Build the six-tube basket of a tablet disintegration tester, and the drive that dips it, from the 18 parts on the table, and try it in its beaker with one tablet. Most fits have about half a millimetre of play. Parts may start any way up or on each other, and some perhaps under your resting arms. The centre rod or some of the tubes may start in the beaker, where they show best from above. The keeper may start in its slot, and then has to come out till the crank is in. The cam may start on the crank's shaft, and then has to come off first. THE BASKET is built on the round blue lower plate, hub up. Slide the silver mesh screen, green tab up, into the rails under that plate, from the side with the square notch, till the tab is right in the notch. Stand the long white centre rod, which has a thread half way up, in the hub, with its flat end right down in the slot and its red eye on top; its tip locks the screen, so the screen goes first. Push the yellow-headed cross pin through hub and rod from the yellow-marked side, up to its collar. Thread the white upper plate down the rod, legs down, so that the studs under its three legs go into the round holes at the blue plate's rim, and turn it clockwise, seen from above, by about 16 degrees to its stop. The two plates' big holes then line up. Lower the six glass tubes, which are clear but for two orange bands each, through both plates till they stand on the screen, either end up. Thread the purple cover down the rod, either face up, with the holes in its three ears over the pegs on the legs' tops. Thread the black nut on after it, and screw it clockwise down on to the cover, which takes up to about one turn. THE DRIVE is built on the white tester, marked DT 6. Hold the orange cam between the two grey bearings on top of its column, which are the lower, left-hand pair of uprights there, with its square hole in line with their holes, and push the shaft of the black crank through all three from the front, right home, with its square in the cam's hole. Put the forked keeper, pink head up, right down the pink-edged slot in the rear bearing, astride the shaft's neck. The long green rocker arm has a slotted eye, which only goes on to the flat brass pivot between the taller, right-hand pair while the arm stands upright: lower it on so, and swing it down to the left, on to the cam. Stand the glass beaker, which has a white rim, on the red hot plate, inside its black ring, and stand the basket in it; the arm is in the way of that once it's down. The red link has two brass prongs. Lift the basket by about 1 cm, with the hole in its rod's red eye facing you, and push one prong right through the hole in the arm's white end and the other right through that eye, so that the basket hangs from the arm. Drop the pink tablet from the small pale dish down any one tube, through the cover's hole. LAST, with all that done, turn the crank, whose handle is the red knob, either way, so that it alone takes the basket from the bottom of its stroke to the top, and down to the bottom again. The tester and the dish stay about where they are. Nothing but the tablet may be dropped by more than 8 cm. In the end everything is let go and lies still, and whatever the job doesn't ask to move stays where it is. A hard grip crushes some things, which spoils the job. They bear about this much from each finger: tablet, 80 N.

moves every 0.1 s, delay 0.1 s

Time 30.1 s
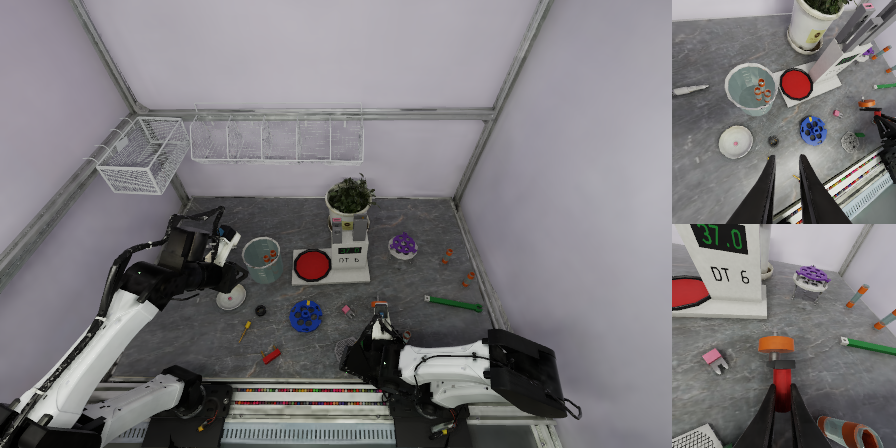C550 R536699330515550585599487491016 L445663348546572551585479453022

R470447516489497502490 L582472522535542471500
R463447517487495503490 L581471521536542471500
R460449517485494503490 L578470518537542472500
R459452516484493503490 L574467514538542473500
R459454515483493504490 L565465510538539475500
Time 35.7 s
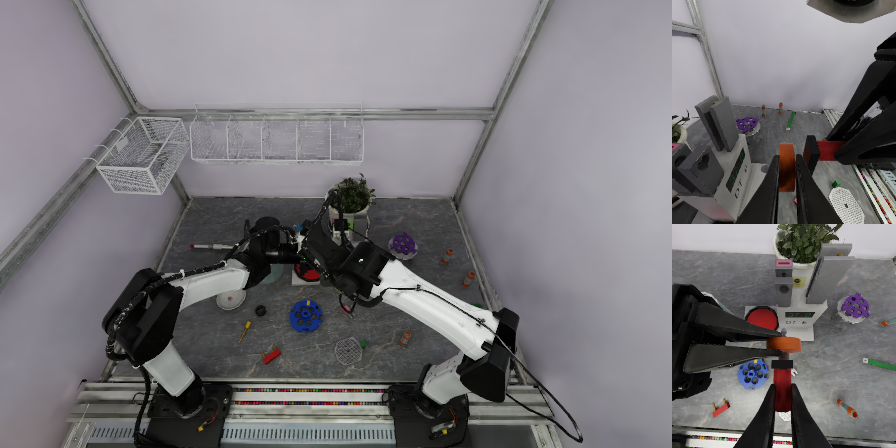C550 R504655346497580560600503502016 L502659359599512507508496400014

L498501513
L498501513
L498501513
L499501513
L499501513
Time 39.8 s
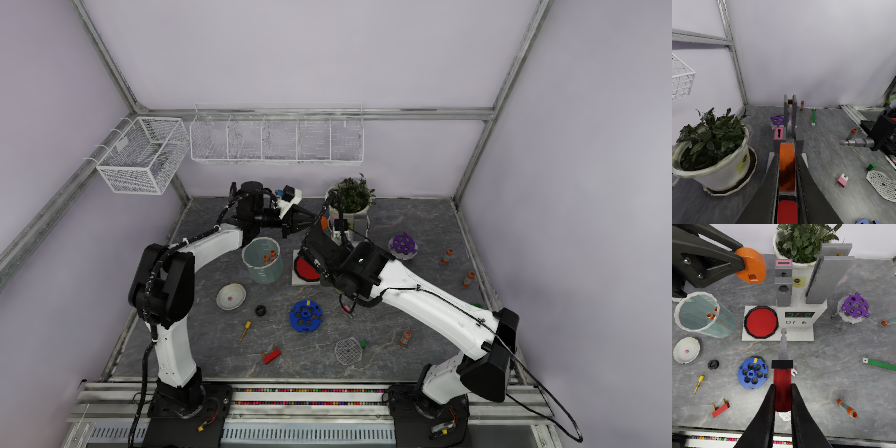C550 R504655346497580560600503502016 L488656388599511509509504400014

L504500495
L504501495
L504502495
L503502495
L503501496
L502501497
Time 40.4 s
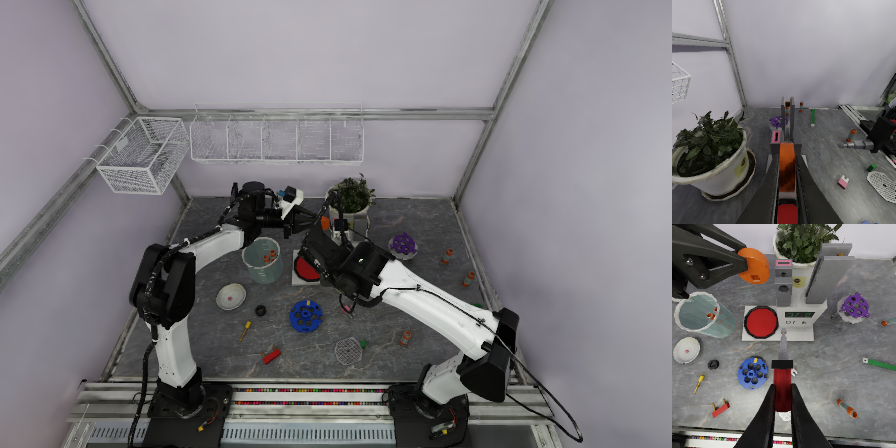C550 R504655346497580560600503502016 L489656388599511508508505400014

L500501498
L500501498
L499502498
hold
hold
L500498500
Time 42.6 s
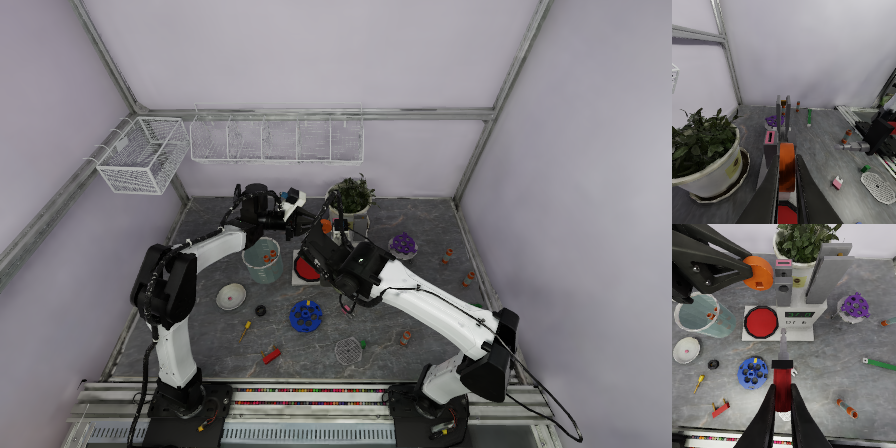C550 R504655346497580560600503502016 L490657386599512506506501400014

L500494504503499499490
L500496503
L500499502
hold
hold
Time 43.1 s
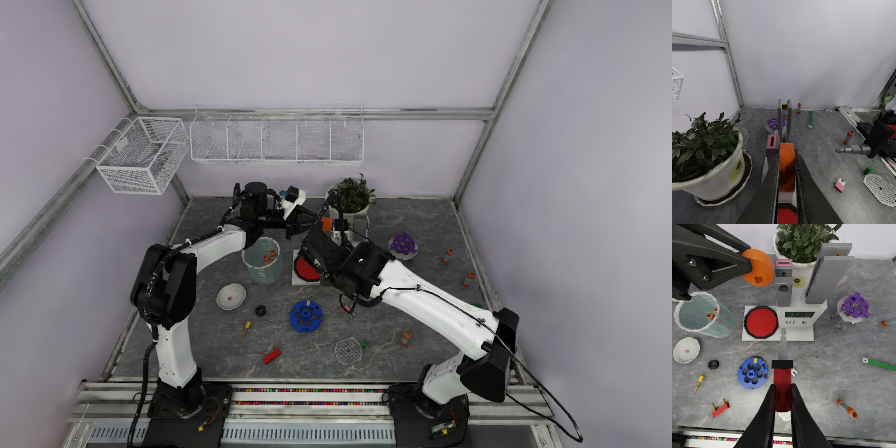C550 R504655346497580560600503502016 L490655387599510507507503400014

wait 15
L500502500
L500504500
L500504500
L500504500
L500504500
L500503500
L500504500
L500503500
L501503500
L501502500
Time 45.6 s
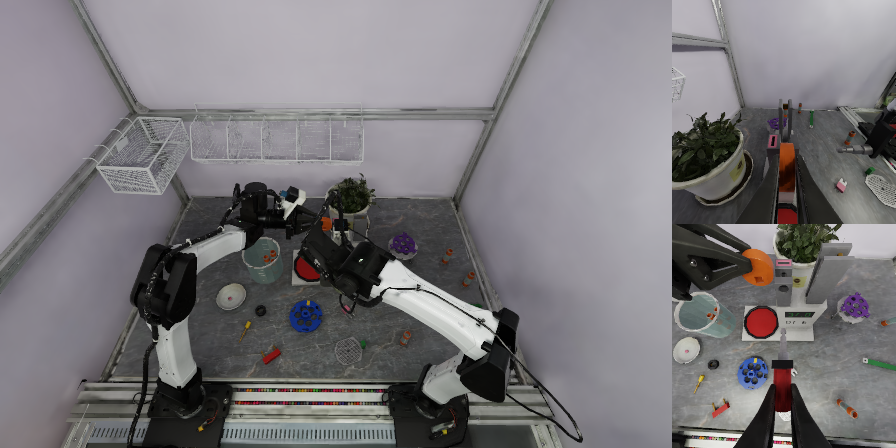C550 R504655346497580560600503502016 L490656387599510508507504400014

L500502500
L500502500
L500502500
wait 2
L503502501
L506503501
L507503501
L508502501
L511502501
L511502501
L514502501
L517503501
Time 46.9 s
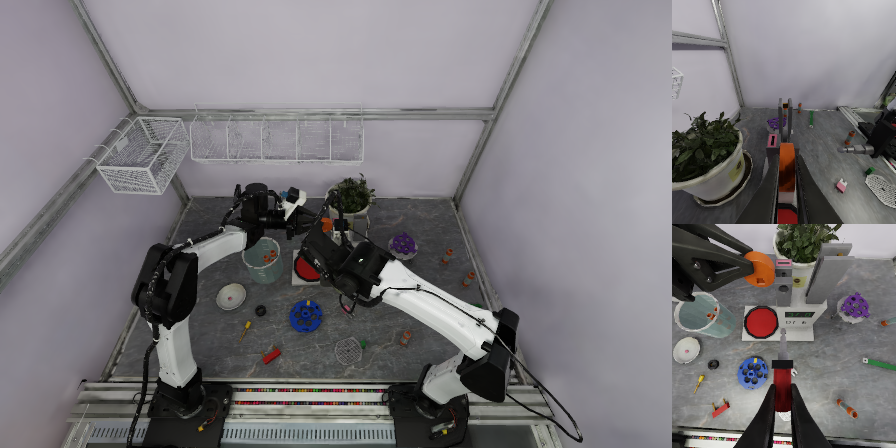C550 R504655346497580560600503502016 L491656387599510507507503400014

L517503501
L520503501
L500500500
hold
hold
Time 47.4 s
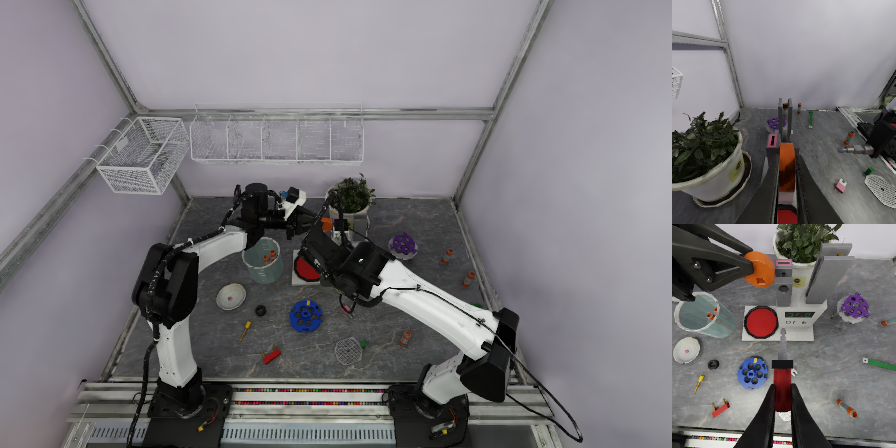C550 R504655346497580560600503502016 L491656387599510507507503400014

hold
L498500500
L495499500
L493499500
L491499500
L491498500
L491497500
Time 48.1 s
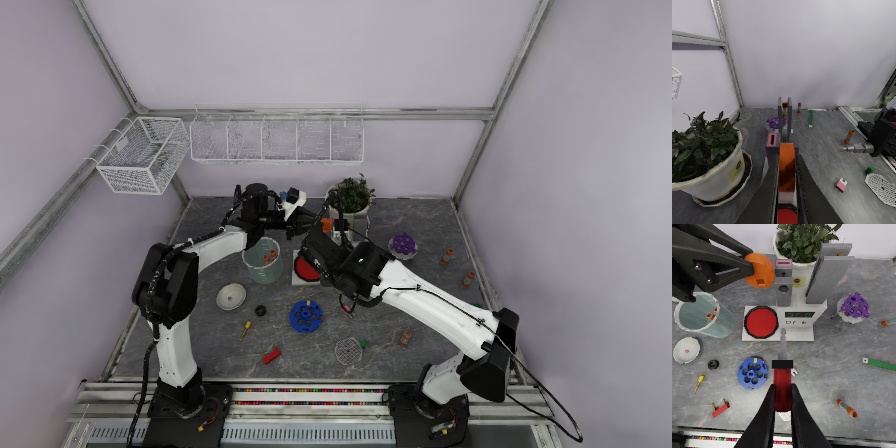C550 R504655346497580560600503502016 L491657387599510507506503400014

L492496500
L493495499
L494495499
L494495499
L495494498
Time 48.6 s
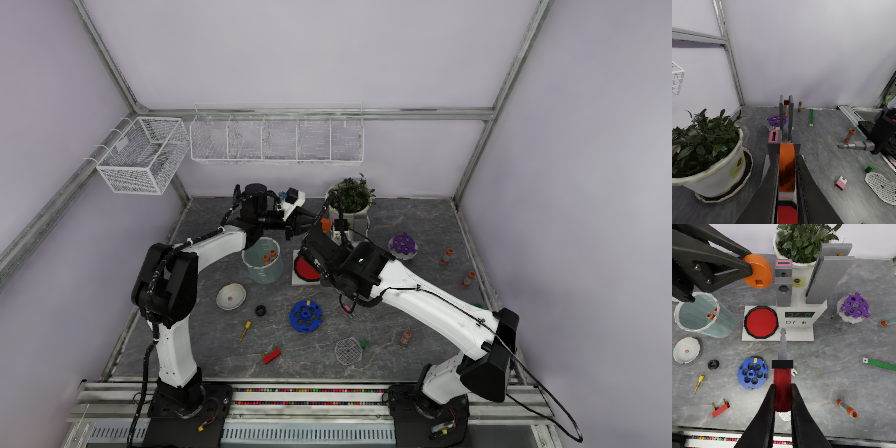C550 R504655346497580560600503502016 L489657387599511507507503400014

L497494497
L498493497
L499493497
L499494498
L500496499
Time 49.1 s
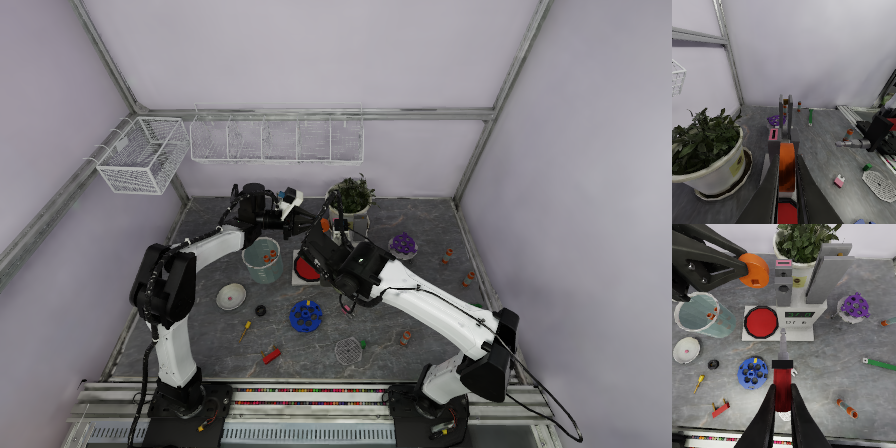C550 R504655346497580560600503502016 L488656387599511507507502400014

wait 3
L505500501
L510500501
L510500501
L508500503
L507500503
L507499503
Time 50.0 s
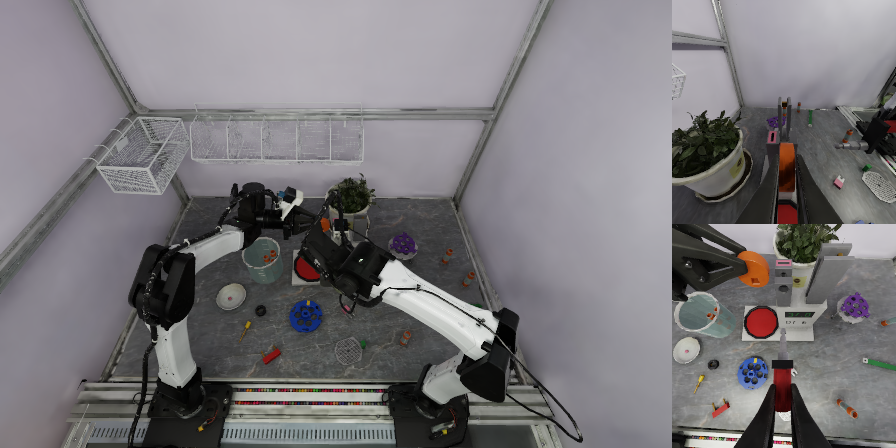C550 R504655346497580560600503502016 L489656386599510507507503400014

L507500503
L507500503
L506499503
L503499504
L501500504
L500503503
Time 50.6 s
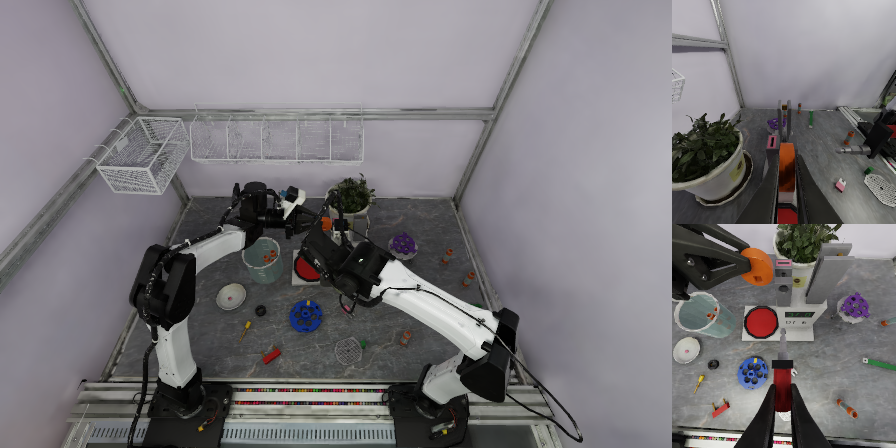C550 R504655346497580560600503502016 L490655386599510507507504400014

L500505502
L500505502
L500503501
hold
hold
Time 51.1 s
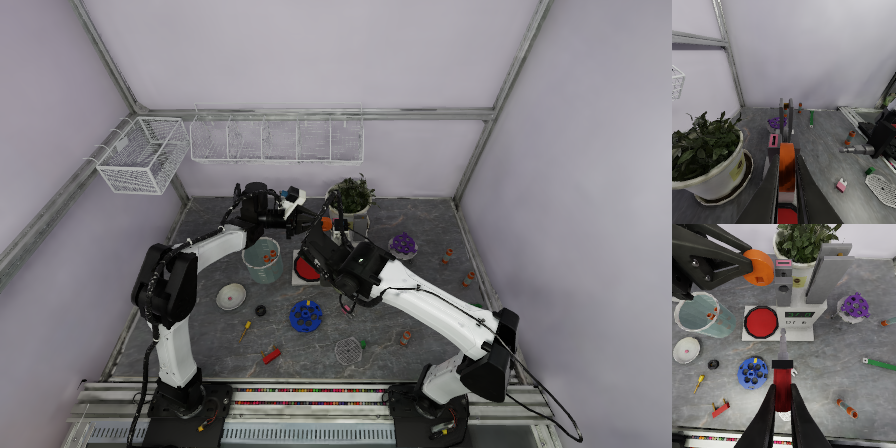C550 R504655346497580560600503502016 L490656387599510508507503400014

hold
hold
hold
hold
hold
hold
L500499499
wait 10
L503499499
L506500499499500500490
L508500499
L509500500
L511501500
L511501500
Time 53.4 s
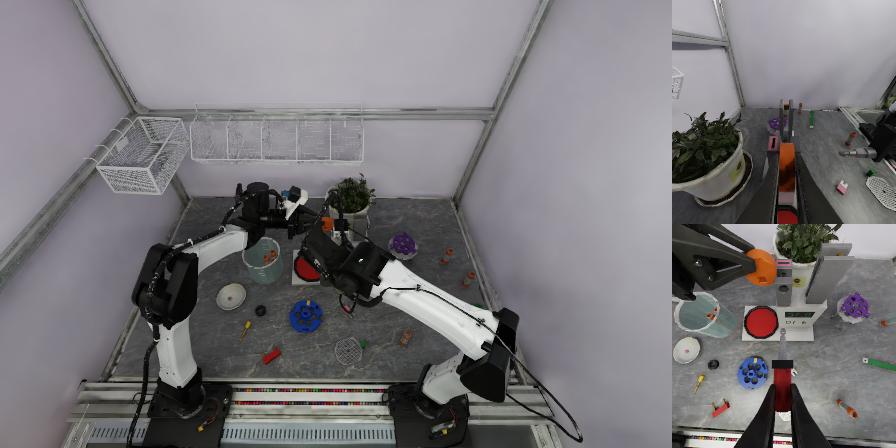C550 R504655346497580560600503502016 L492655387599511508508503400014

L512503500
L512506500
L512507501
L512509501
L512509501
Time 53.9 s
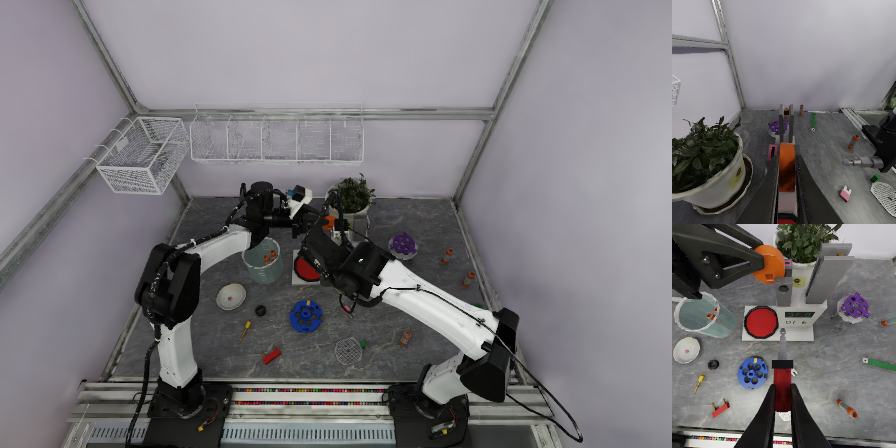C550 R504655346497580560600503502016 L495655387599510509508504400014

L512509500
L512508500
L512508501
L512508500
L509508500
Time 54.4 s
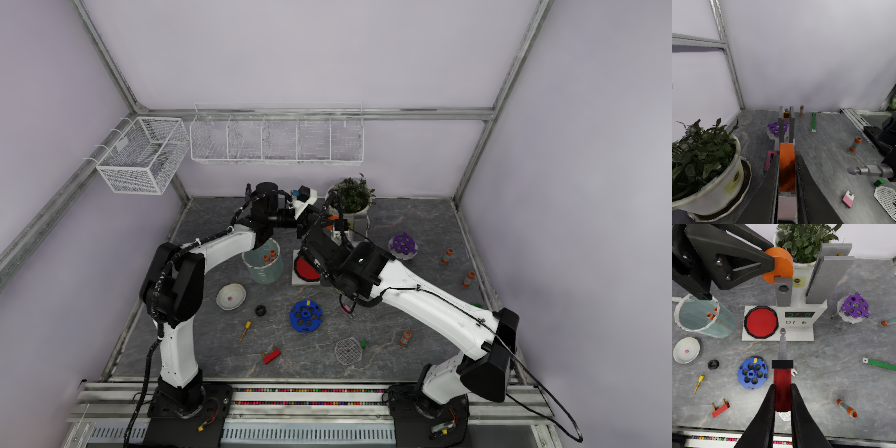C550 R504655346497580560600503502016 L498655387599510509508504400014

L507508500
L505507500
L505507500
L505507500
L505507500
L504507500
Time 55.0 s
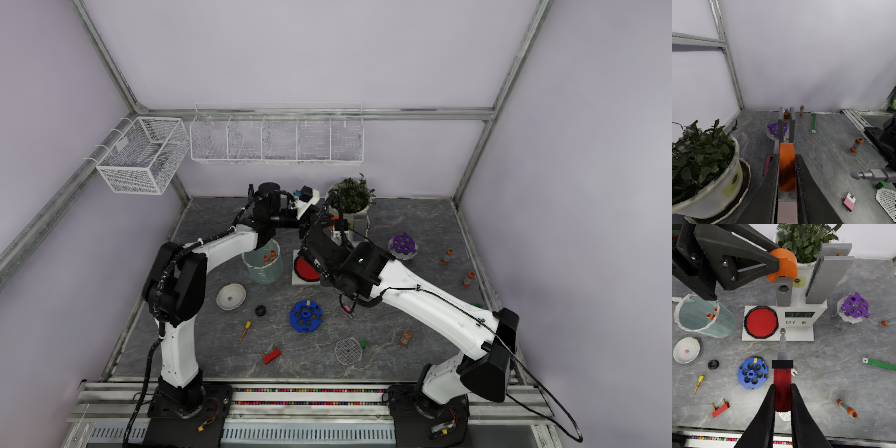C550 R504655346497580560600503502016 L500656388599510508508503400014

L502504499
hold
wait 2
R500499509502500500490
R499499518505500500490
R499499527506500499490
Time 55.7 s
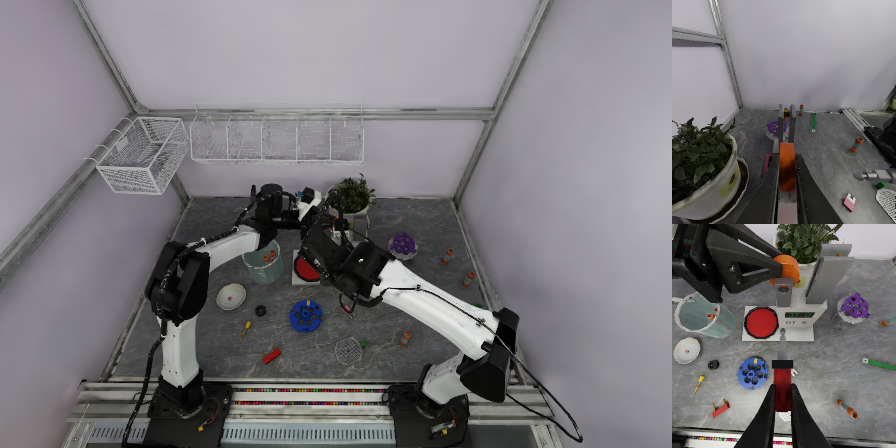C550 R504655347497580560600503501016 L500657388599511508508502400014

R498500531506499499490
R496501529504499498490
R494503526502498498490
R493503517
R493499511
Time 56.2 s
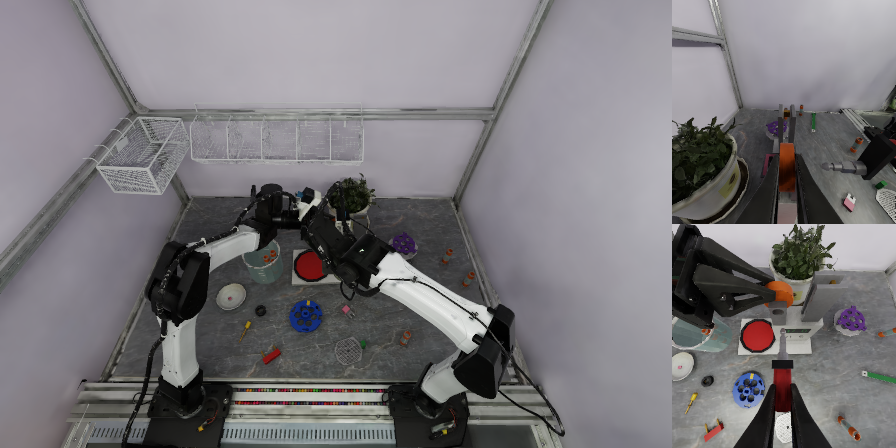C550 R506656356499577564600501500016 L500657388599511508508502400014

R492496506
R493496505
R493497505
R494499504
R496501502
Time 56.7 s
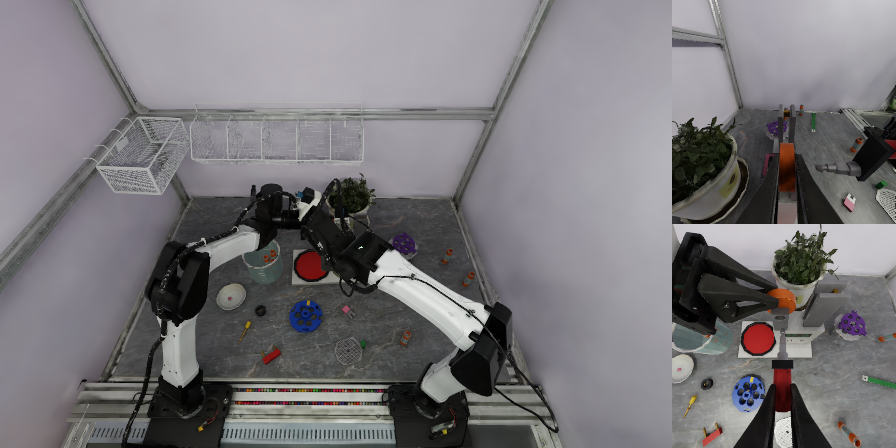C550 R504655358497576565600502502016 L500657388599511508508502400014

R498501500
hold
hold
hold
hold
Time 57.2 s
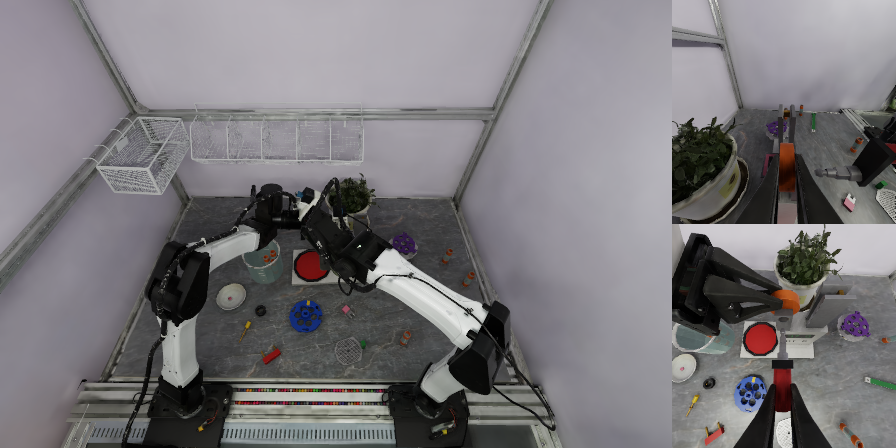C550 R504655358497576565600502502016 L500657388599511508508502400014

hold
R500500506
R499500511
R499500510
R499501505
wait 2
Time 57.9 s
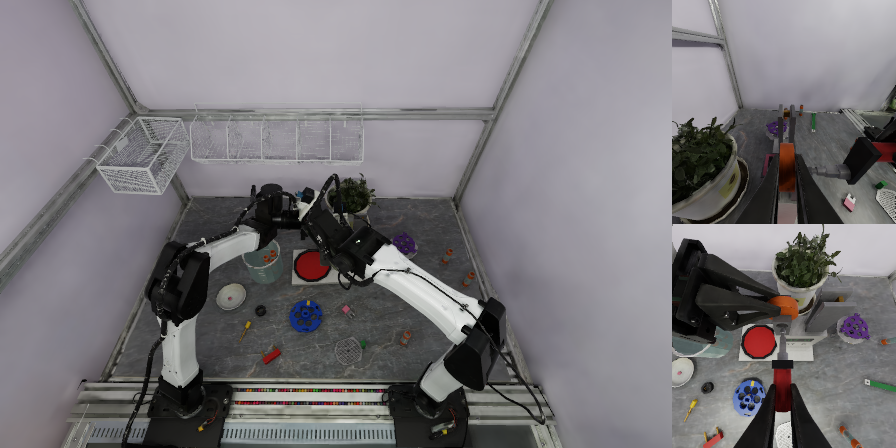C550 R504655361497577564600502502016 L500657388599511508508502400014

hold
hold
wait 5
R500500502
R500500505
R499500507
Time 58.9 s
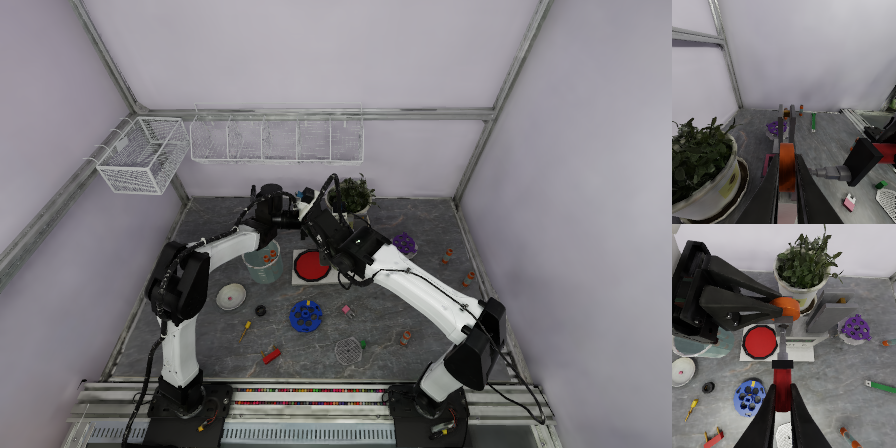C550 R504655361497576564600502502016 L500657388599511508508502400014

R499499509
R497499510
R497499510
R497500510
R497500510
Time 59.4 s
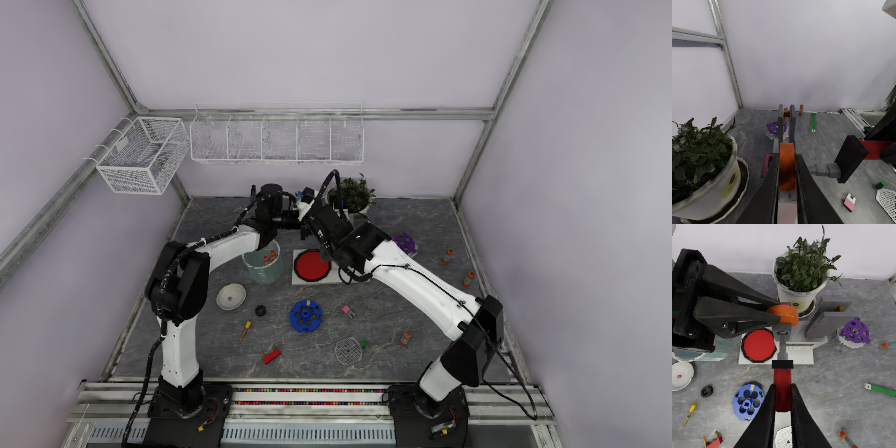C550 R504655364497576564600502502016 L500657388599511508508502400014

R497500510
R497500510
R497501510
R497501510
R497501510
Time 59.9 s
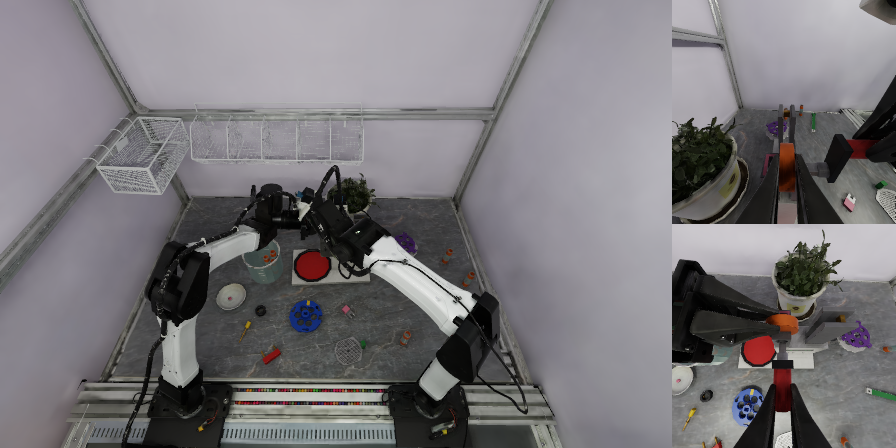C550 R504655368497576565600502502016 L500657388599511508508502400014

R497501510501500500490
R497501509
R497501510
R497501511
R497501511
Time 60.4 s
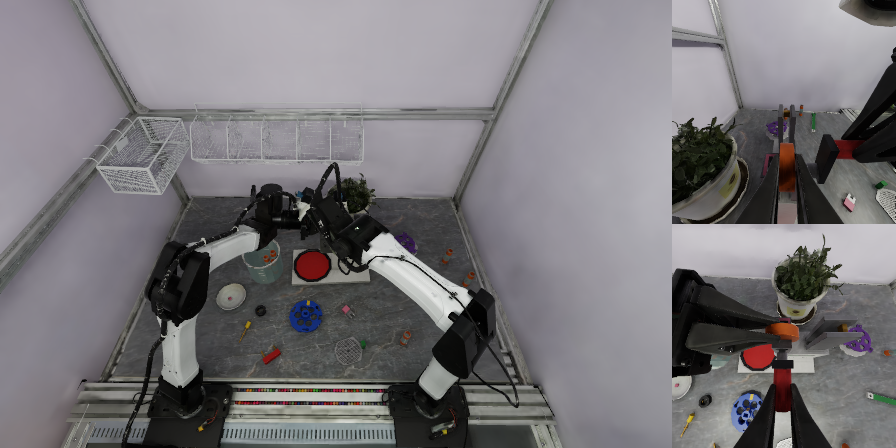C550 R504655370497576565600502502016 L500657388599511508508502400014

R497501512
R498501512
R499501513
R499501511
R499501508
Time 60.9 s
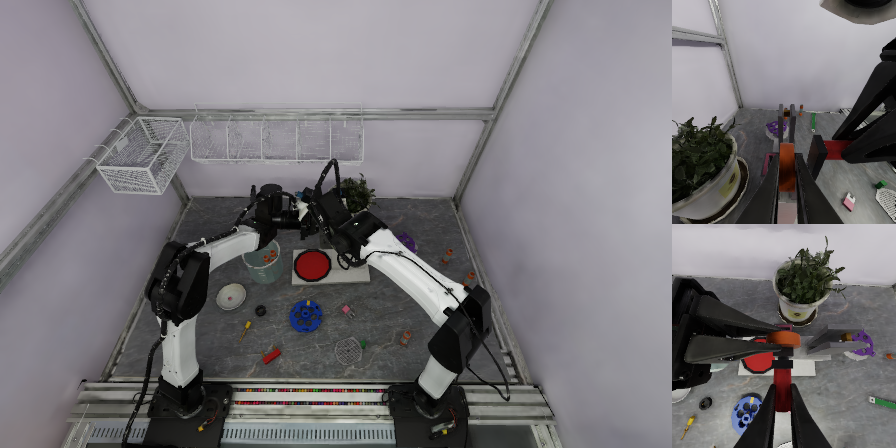C550 R503655373496576565600503502016 L500657388599511508508502400014

R499501505
R499501504
R499500504
R500500502
hold
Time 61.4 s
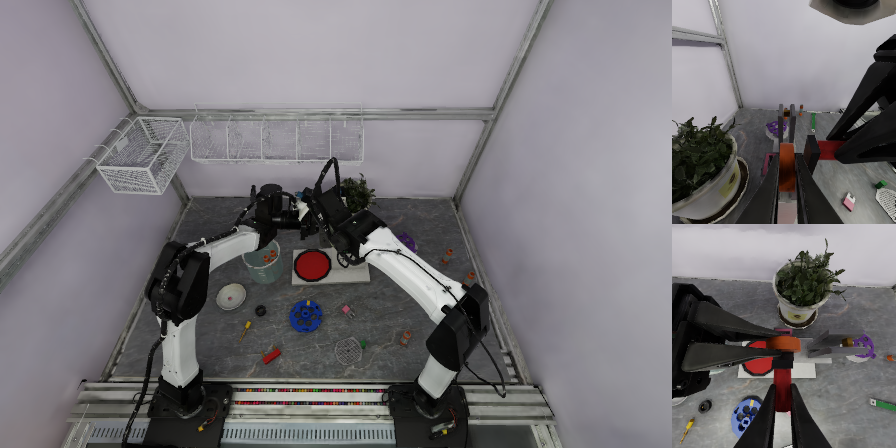C550 R503655374497576565600503502016 L500657388599511508508502400014

hold
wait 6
L500500500501500499514
L500500500501500499510
L500500500501500499508
L499502503
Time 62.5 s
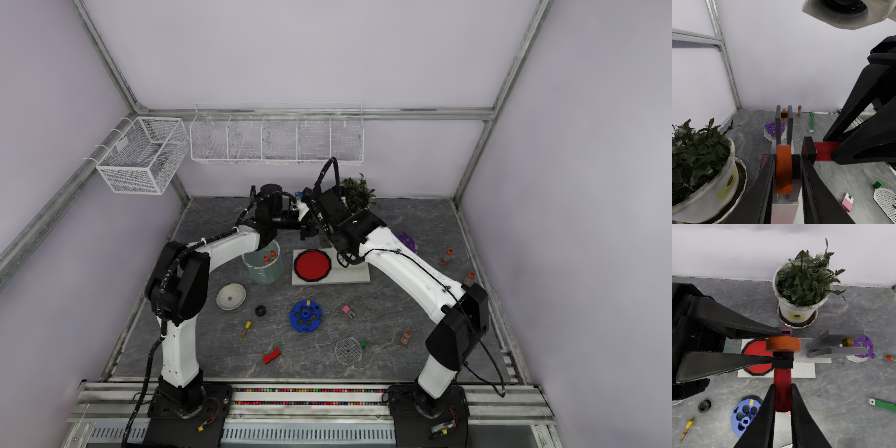C550 R503655374497576565600502502016 L500657387599510507506502400024

L499502503
L499502503
L499502503
L499502503
L499502503
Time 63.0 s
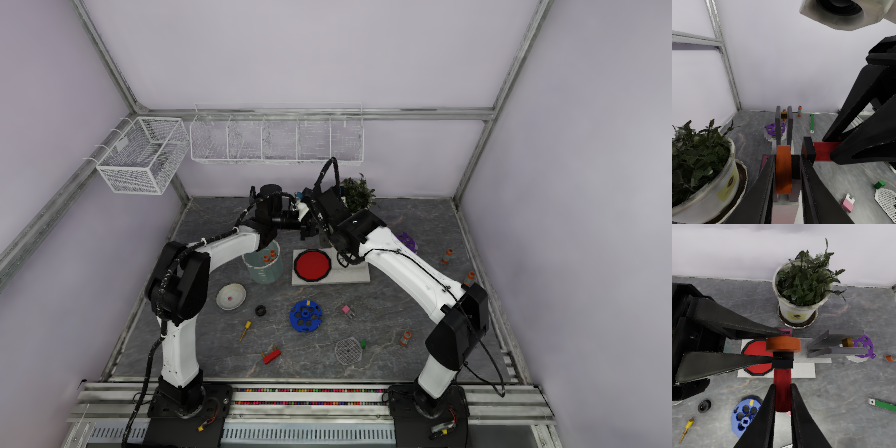C550 R503655374497576565600502502016 L500657387599509507506503400024

L499502502
L499502503
L499502502
L499502502
L499502502
L499502502
L499502502
L499502502
L500502502
L500501502
L500501502
L500501502
L500501502
L500501502
L500501502
L500501502
hold
R499500502501500500507 L490500502
R499500501 L480499502500499500500
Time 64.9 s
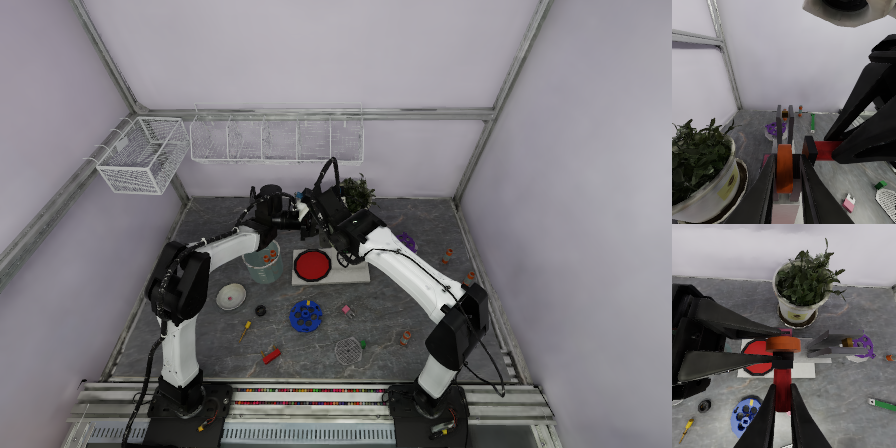C550 R503655374497576565600502502016 L500657387599510507507503400024

L472498499
L465494498
L467489496
L473486494503502499500
R507502501500501498500 L484487493503503499500
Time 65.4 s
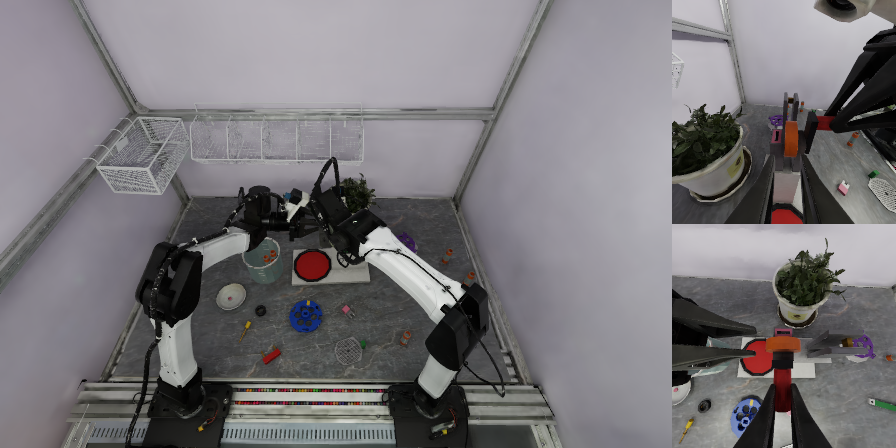C550 R503655374497576565600502502016 L490659388599511510510500400024

R515504501498502497500 L491490493503503500500
R521508500497502496500 L495492494503502500500
R527511500496502496500 L495492495503502499500
R530517500496502496500 L495490496503501499500
R529523499496501496500 L495490496503501499500
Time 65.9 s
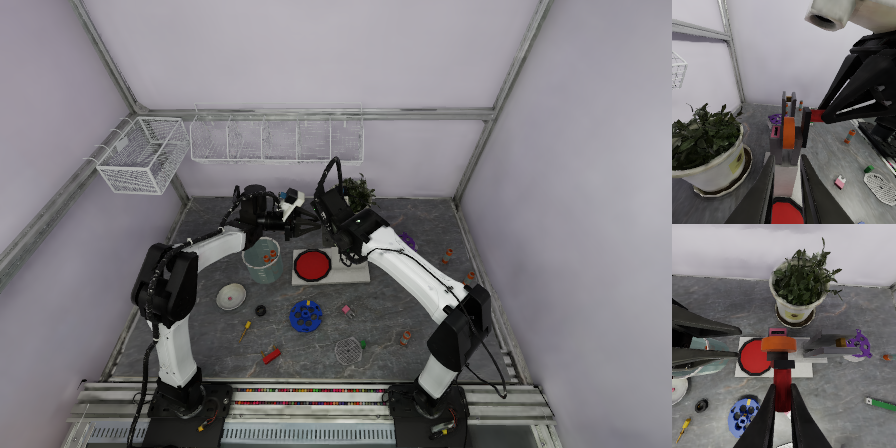C550 R508656374499577564600500501016 L489659387599511508509500400024

R520526498497500498500 L496490497503501499500
R510522497498498502500 L497494499
R502515497501498505500 L498499500
R500510496502498506500
R497509496503498506500
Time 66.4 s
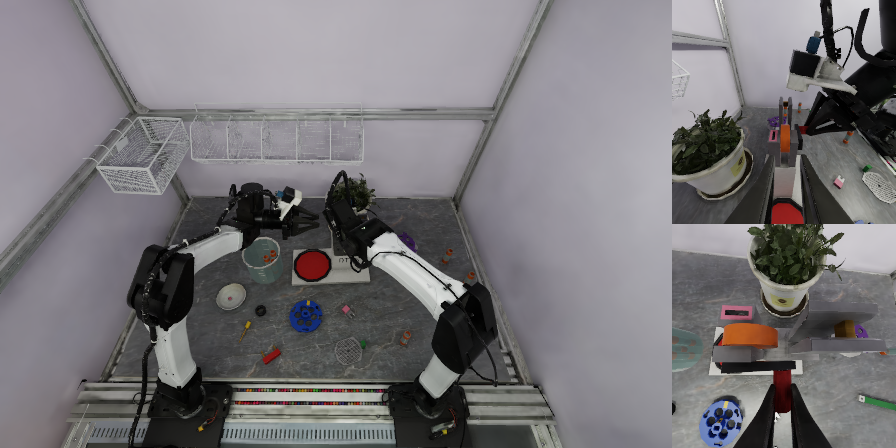C550 R512669375501580560600496502016 L488656387599510508508503400024

R494510495503498506500
R490510495502498505500
R485512496502499504500
R480511496502499504500
R476511497502499504500
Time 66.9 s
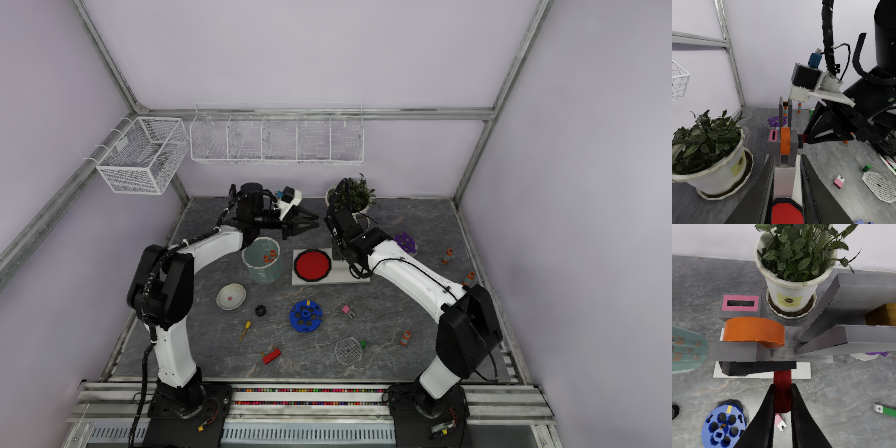C550 R510673374497579562600501503016 L488656387599510508507503400024

R472507498503499504500
R471503499503499505500
R476500500503499505500
R482498500502499505500
R485497500502498505500
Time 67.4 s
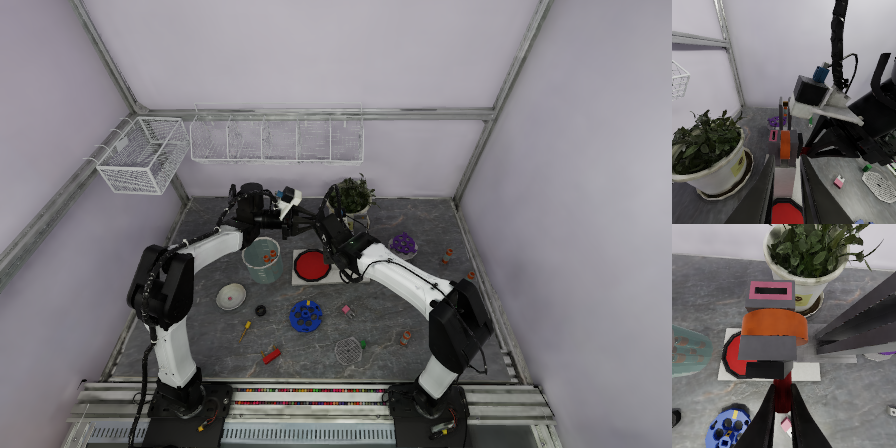C550 R505675374498577563600500502016 L488656387599510508507503400024

R485497500501498505500
R485497500501498505500
R485497500501498505500
R486497500501498505500
R486497500501498506500
R486497500501498506516
R486497500501498505516
R488498498500498505511
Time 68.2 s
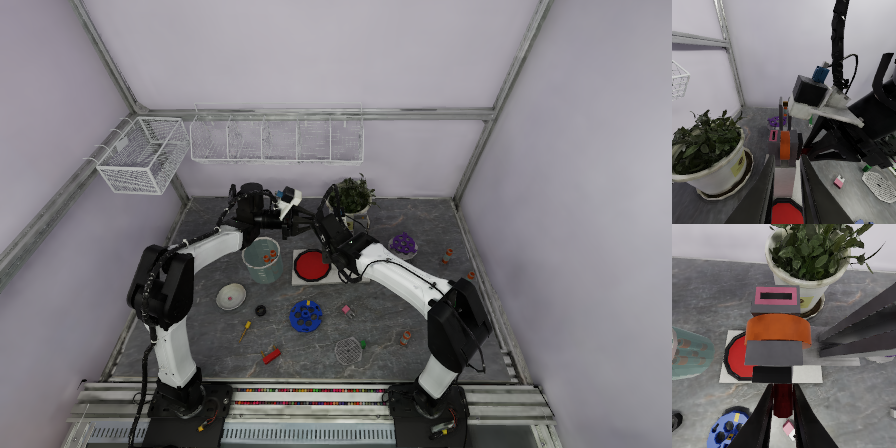C550 R503675376497576565600502503031 L488656387599510508507503400024

R493498493499498503500
R497498492
R500498492
R502498494
R504498495
